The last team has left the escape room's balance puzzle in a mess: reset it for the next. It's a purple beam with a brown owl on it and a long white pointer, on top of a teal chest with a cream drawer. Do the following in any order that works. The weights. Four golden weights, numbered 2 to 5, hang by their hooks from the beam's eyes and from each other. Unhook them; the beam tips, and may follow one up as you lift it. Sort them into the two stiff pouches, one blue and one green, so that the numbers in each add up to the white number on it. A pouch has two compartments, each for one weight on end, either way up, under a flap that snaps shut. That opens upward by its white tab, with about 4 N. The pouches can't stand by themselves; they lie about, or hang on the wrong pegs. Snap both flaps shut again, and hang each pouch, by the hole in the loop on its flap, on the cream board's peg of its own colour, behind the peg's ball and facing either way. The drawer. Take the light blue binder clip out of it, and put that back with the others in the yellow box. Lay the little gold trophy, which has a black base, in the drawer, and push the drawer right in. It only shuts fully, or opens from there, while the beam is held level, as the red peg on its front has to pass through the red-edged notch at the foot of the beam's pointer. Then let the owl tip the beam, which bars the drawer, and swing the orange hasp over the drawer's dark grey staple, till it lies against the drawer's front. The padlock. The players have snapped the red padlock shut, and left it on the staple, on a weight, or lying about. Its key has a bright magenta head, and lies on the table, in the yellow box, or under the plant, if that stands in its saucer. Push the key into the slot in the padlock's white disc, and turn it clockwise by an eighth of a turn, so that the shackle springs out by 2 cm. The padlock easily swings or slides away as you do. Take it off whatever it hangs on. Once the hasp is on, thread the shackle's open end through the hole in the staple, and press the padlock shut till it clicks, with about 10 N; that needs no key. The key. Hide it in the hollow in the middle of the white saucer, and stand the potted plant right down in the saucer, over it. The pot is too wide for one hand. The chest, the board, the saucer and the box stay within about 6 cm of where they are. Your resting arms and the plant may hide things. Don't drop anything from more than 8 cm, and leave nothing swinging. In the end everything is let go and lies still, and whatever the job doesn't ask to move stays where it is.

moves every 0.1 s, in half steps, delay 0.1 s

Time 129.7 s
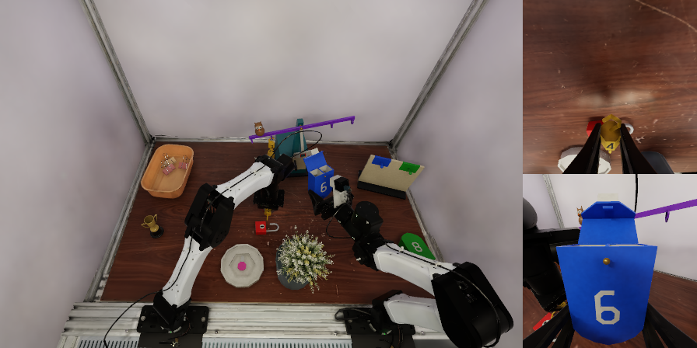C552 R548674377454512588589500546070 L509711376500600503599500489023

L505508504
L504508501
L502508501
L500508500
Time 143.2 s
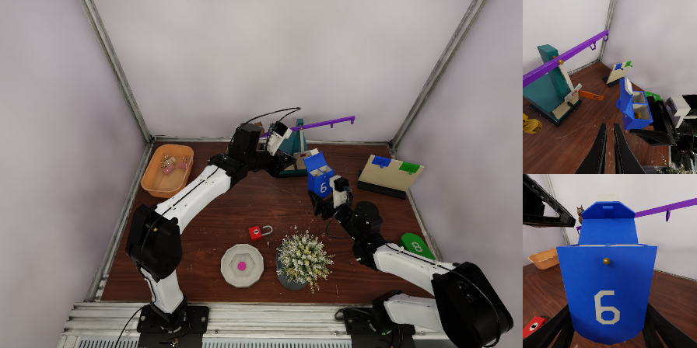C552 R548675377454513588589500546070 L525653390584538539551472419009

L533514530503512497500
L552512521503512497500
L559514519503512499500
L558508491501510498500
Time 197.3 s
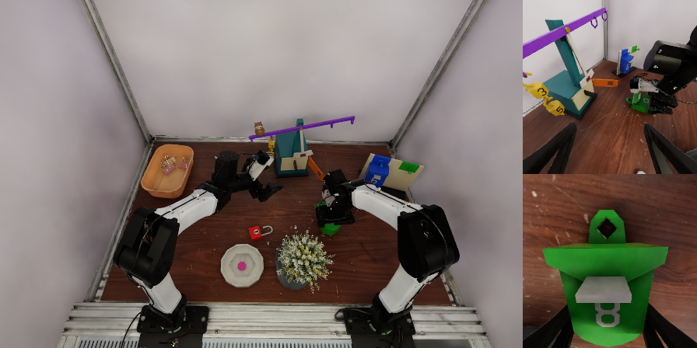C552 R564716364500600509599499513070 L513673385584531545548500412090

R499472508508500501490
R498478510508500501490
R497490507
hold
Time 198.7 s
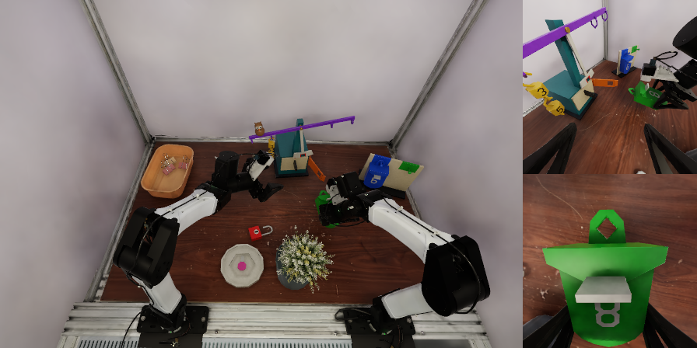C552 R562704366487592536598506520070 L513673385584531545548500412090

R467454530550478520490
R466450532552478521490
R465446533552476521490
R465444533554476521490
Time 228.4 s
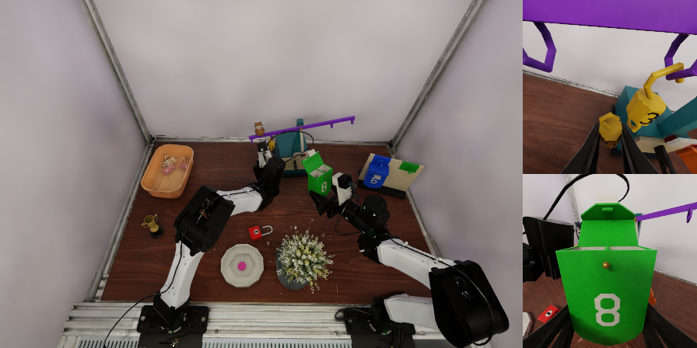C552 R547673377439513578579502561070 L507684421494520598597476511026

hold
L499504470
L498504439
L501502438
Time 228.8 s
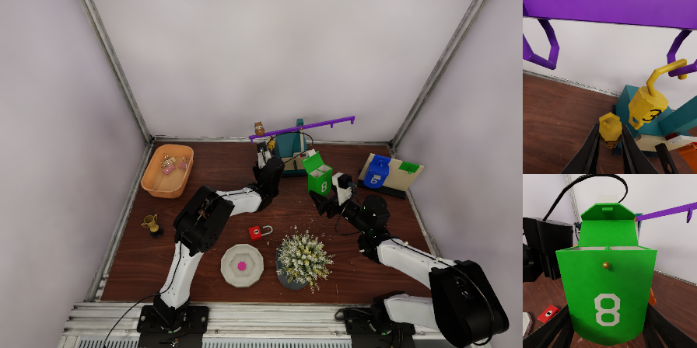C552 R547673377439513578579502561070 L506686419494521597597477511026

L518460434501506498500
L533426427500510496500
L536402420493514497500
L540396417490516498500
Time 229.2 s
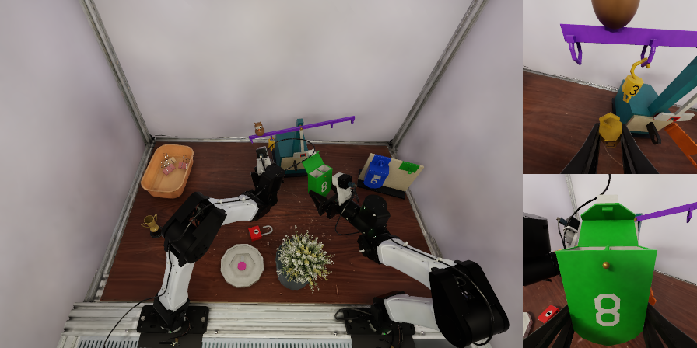C552 R547673377439513578579502561070 L508679409498522598597478507026

L538410420484518502500
L541424424478520506500
L545428425477520508500
L544424421477522508500
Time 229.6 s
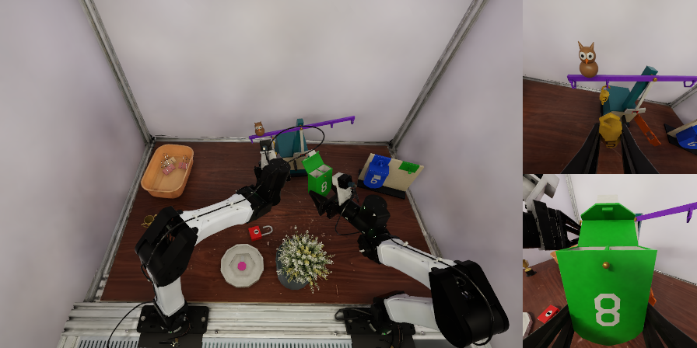C552 R547673377439513578579502561070 L513659397508524597597475498026

L543424418477522510500
L540424417477522510500
L544426416475524509500
L549432416474526511500
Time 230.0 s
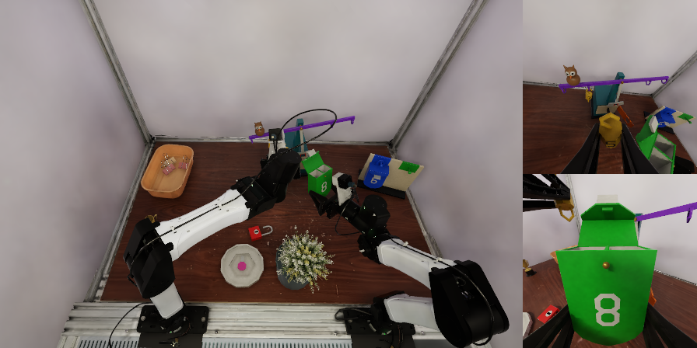C552 R547673377439513578579502561070 L520641385520529594596475488026

L560468436473534513500
L572506455473540515500
L581564487473542519500
L585598502474540522500
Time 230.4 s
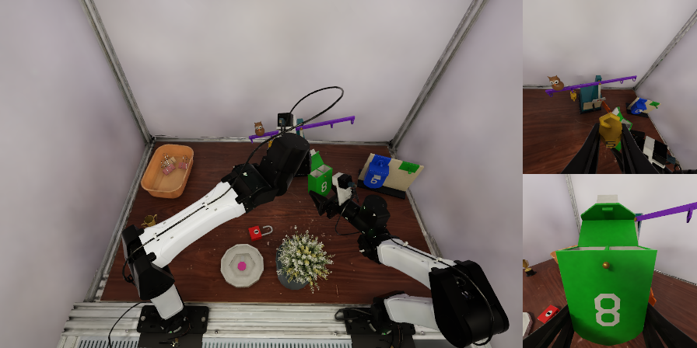C552 R547673377439513578579502561070 L527625375536533587592472473026

L579600508477536519500
L556570510484526513500
L546546510491522507500
L541532510494518504500
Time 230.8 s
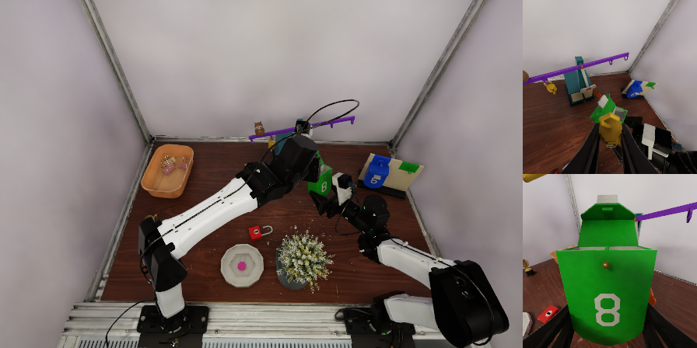C552 R547673377439513578579502561070 L536638375547545576588476460026

L540528512495516502500
L541528516495514502500
L538526517496512500500
L536524517497510501500
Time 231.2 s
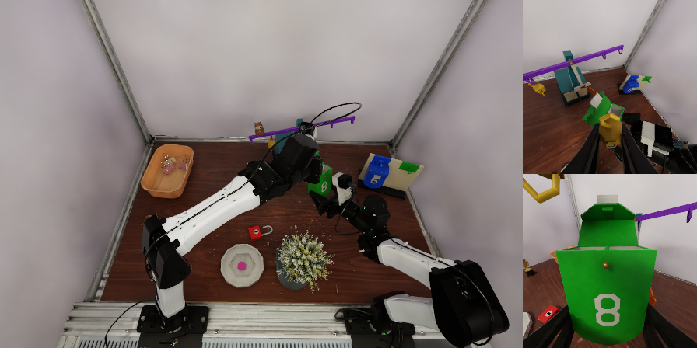C552 R547673377439513578579502561070 L539640376551547572586476455026

L535522514498510499500
L535520514498510499500
L531518514498508499500
L526516515
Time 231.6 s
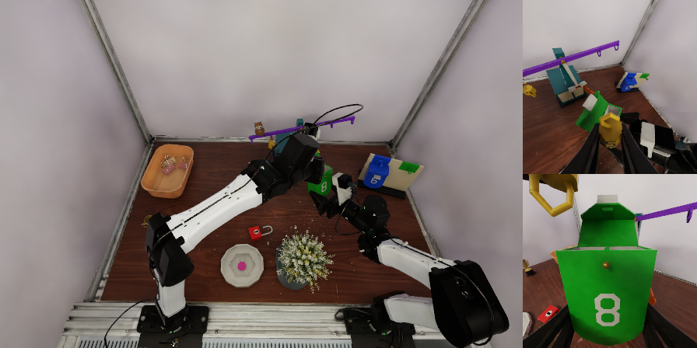C552 R547673377439513578579502561070 L541642376555548568583475451026

L523512513
L521510513
L520510514
L520510514
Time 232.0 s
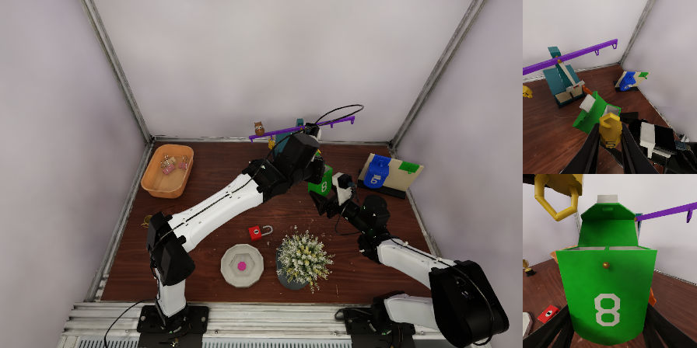C552 R547673377439513578579502561070 L542642376556548567583475450026

L515512510
L509508506
hold
hold
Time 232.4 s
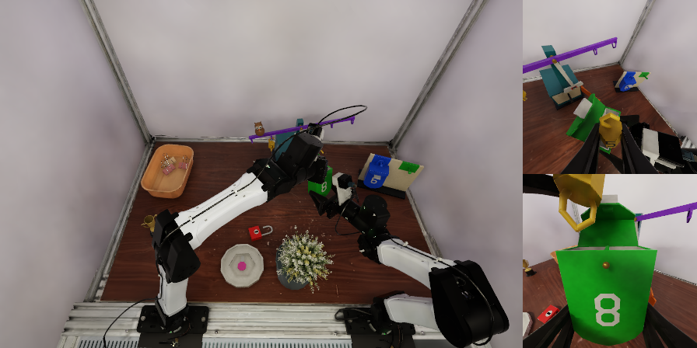C552 R547673377439513578579502561070 L544644378556549567583475450026

hold
hold
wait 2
L510506519499498502500
L522510537
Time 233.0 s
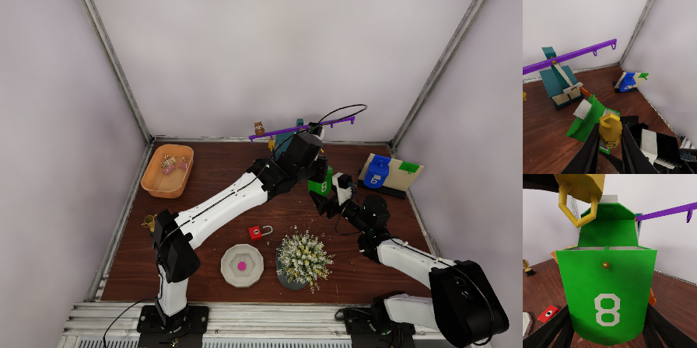C552 R547673377439513578579502561070 L545643379556548567582475449026

L518512535
L512528530496498505500
L509532521495498507500
L509524516496498505500
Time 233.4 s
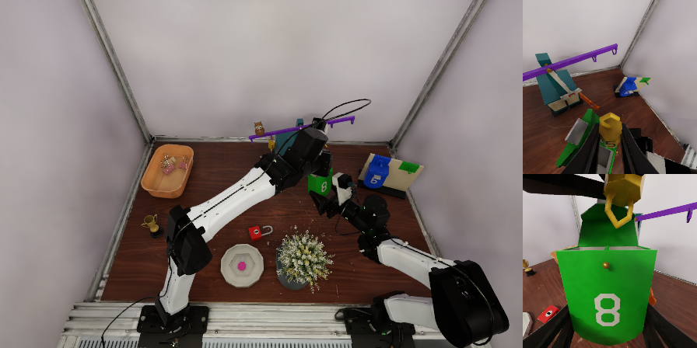C552 R547673377439513578579502561070 L549645385555547569583474451026

L505526504
L498530495
L497532492
L495528491
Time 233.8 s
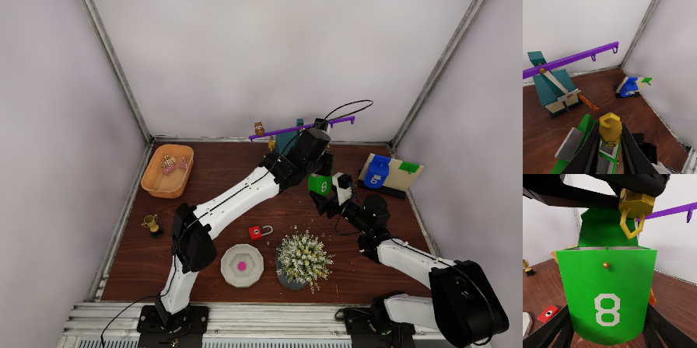C552 R547673377439513578579502561070 L550647386555548568583475451026

L496518490
L496510488
L496512488
L494512487
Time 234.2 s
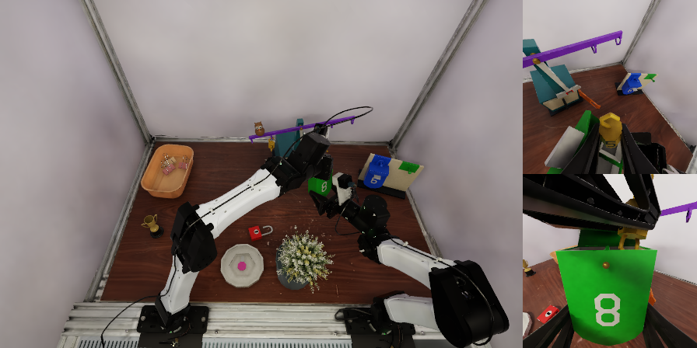C552 R548674377439513579579502561070 L550652386554550568584476451026

R498496499 L493502486
R498492499 L491498486
R496490499 L489496485
R496490499 L489496485
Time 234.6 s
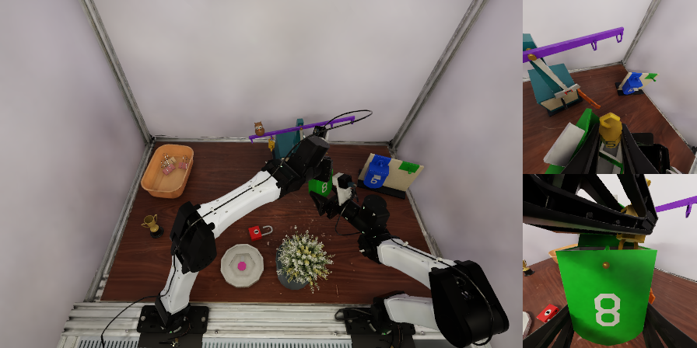C552 R548675377440515579580503560070 L551654386554549568584475451026

R498490499 L489494485
R498490499 L489494485
R498492499 L490496487
R498496499 L490498492
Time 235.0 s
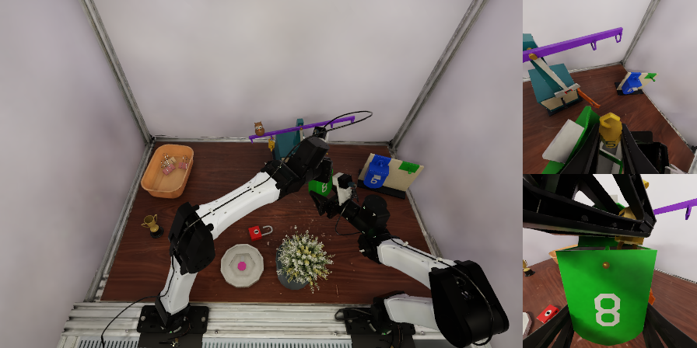C552 R548674377440513579580503560070 L550653385554549568584475451026

L493500497
L494504500
R500504500 L496506500
R500504500 L496506500
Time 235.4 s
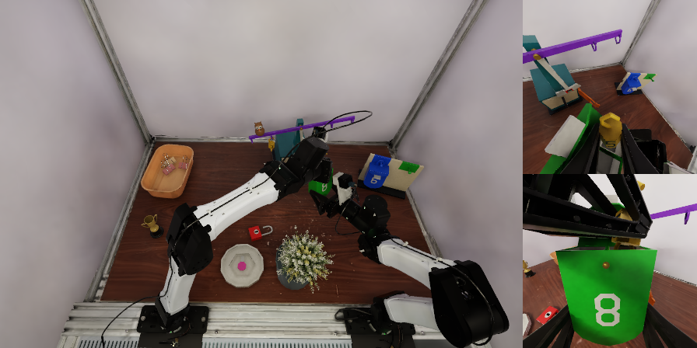C552 R548673377439512579579502561070 L550652384554549568584475452026

R500504500 L496506500
R500504500 L497506501
R502504501 L497506501
R502504501 L497504501
L497504501
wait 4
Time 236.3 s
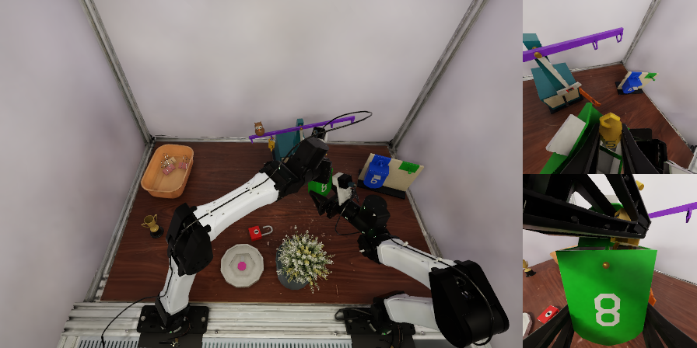C552 R547673377439513578579502561070 L549653384554549568584475452026

L502500501500502500514
L502500501500502500512
L503500499500502500507
R500496500 L503500497
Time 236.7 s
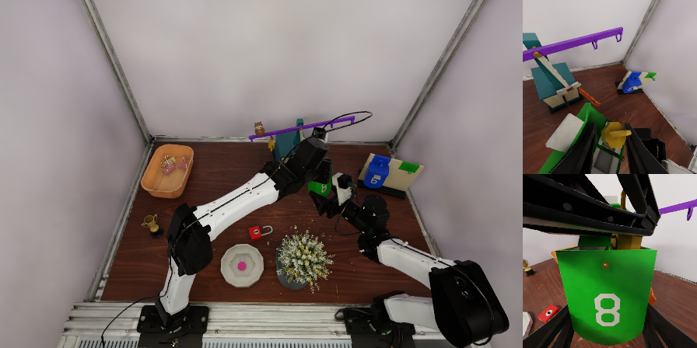C552 R547674377439514578579503561070 L550653384554550568584475452037

R500496500
hold
L485486479
R500496500 L469472460
L467468459
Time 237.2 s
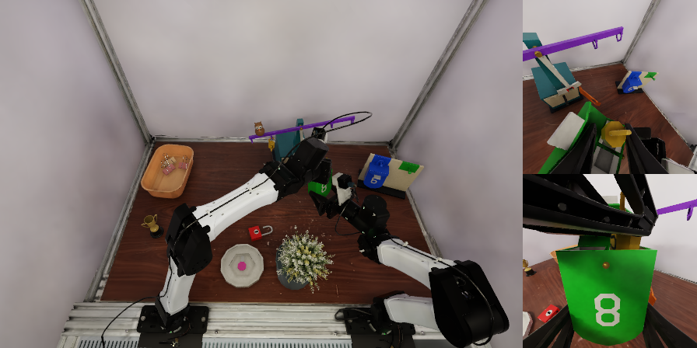C552 R547674377439514578579503561070 L548653383554550568584475452037

R499496502 L455464456503498497500
L449472456504496495500
L441484448504494495500
L437472475510488485504
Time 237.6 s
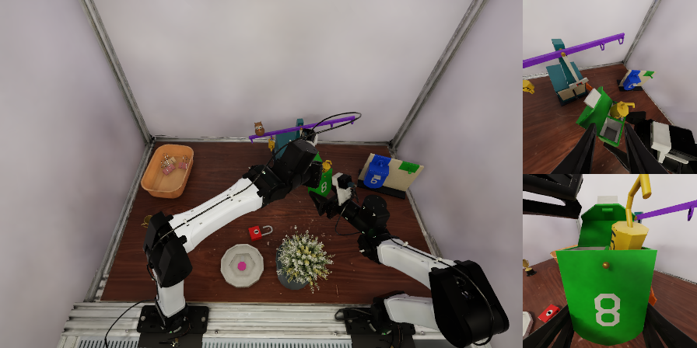C552 R547674377439513578579503561070 L539647376553549569585476453037

L435462502519482475500
L444462523519482473500
L442468542520478476500
L437470555522474478500
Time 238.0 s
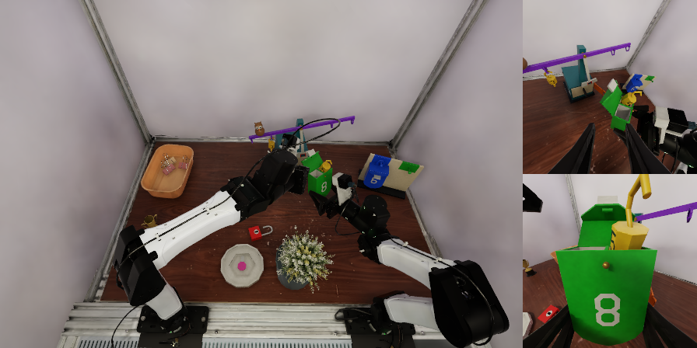C552 R547673377439513578579502561070 L527643374550539577586472457041

L431476554521474480500
L430486556520472488500
L433492560517472494500
L443498557516474498500
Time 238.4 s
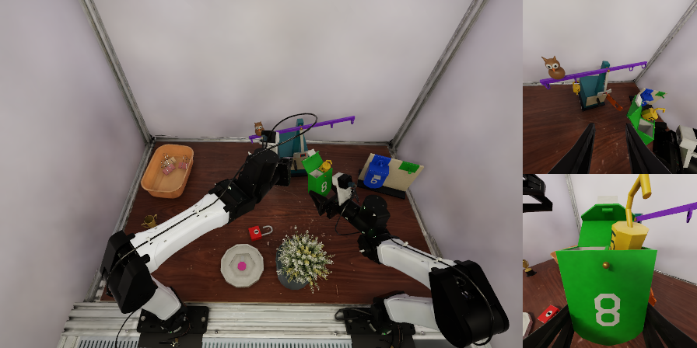C552 R547673377439513578579502561070 L516643381541531585590471467041

L448516561513474505500
L451530564510472513500
L465532555507476514500
L478554560508474518500
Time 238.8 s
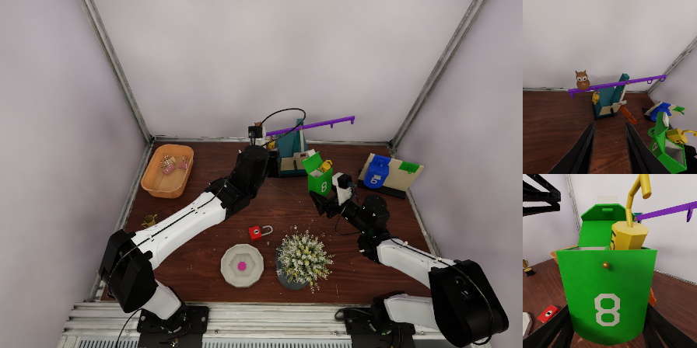C552 R547674377439513578579502561070 L507643389528526592594474479041

L487570564509472521500
L490570563509474521500
L502574561511472522505
L509566558513472520505
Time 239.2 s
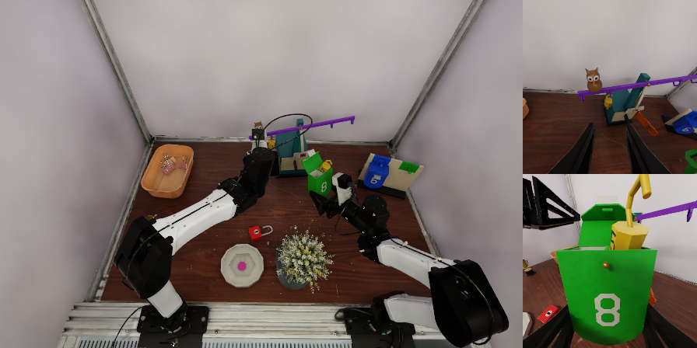C552 R547674377439513578579502561070 L506652397514525596598484490042

L518560552517474517500
L516542541514480514500
L522522530514486508500
L521506528516488504500
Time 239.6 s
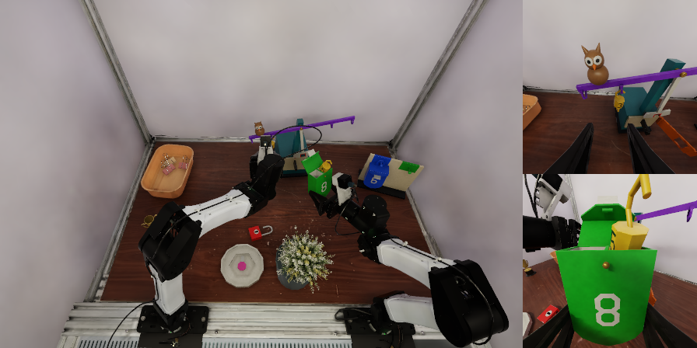C552 R547674377439513578579502561070 L506664404499522597600495502045

L524508527514488503500
L525518525510490506500
L522522520509492506500
L521518517507494505500
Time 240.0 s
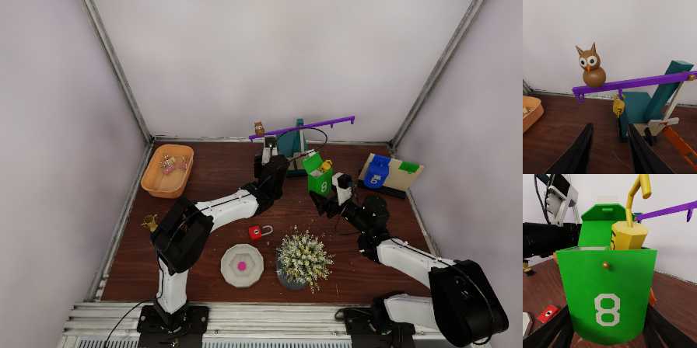C552 R547674377439513578579502561070 L508665407492517598600497508045

L519516516507496505500
L521516517505496504500
L524520516505496504500
L523520513
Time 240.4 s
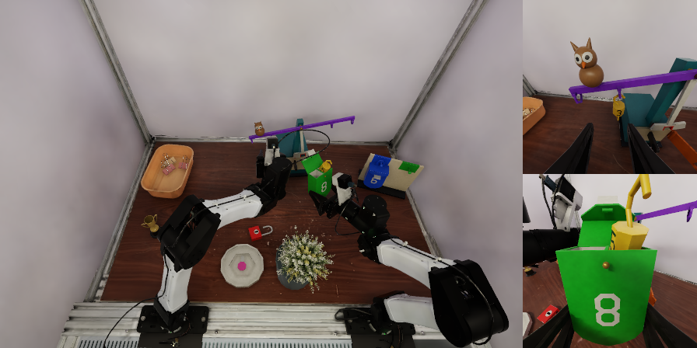C552 R547674377439513578579502561070 L508667409489514598599499512045

L520518510
L517514507
L517510507
L517512507
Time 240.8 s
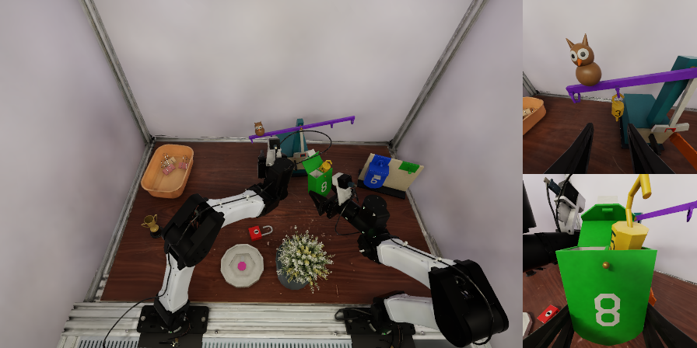C552 R547674377439513578579502561070 L509668410487513598599500513045

L513514505
L508512501
L504504501
hold
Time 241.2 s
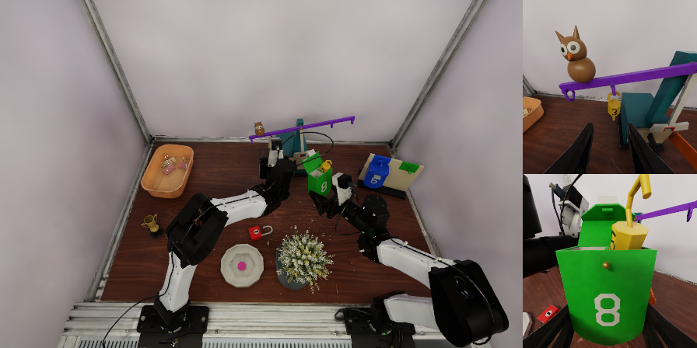C552 R547674377439513578579502561070 L511669411487513598599501513045

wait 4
L502504522
L501508541
L498510542
L492514542
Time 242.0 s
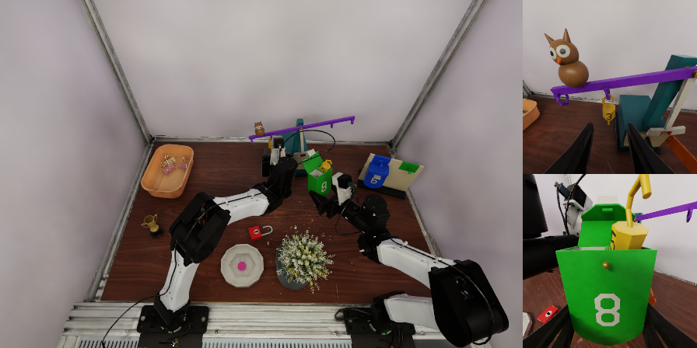C552 R547674377439513578579502561070 L513669414489512599599499511045

L486510540
L489508539
L489510532
L490514526
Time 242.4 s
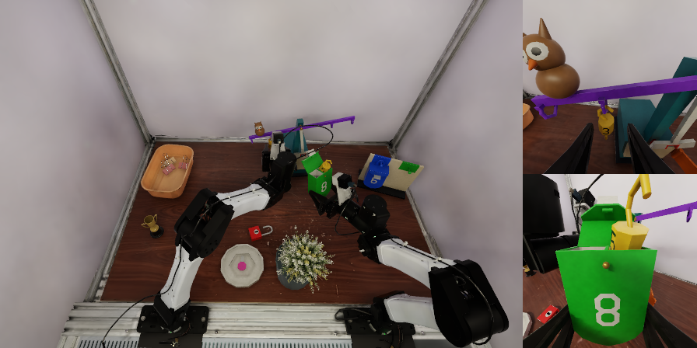C552 R547674377439513578579502561070 L513669419488511599599499512045

L489514517496502505500
L489514513496502505500
L488512508
L489510506
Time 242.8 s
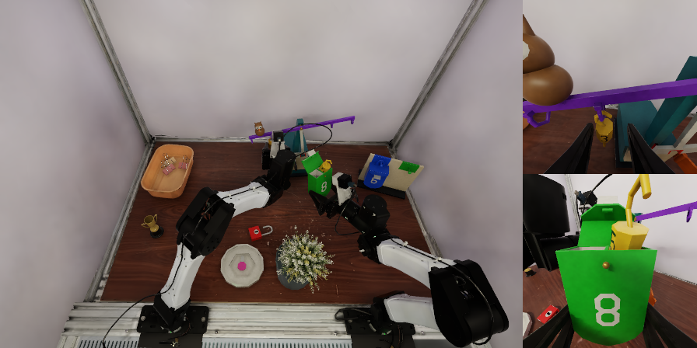C552 R547674377439513578579502561070 L513670421489511599599499511045

L487510506497498503494
L487510506497498503494
L487510506497498503488
L492510503497498501488
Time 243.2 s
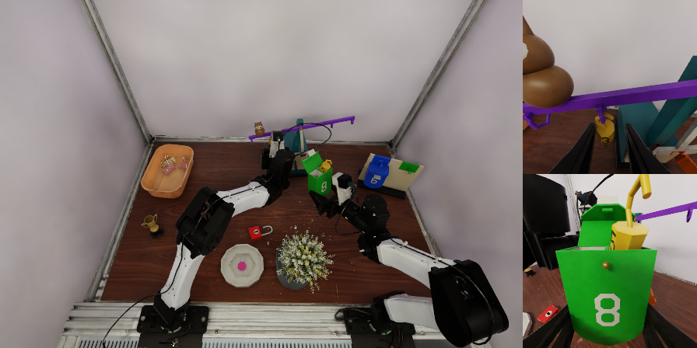C552 R547674377439513578579502561070 L512670421489511599599500511038

L497508501497500501488
L501508498497500501488
L501506498497500501488
L501504498500500500488
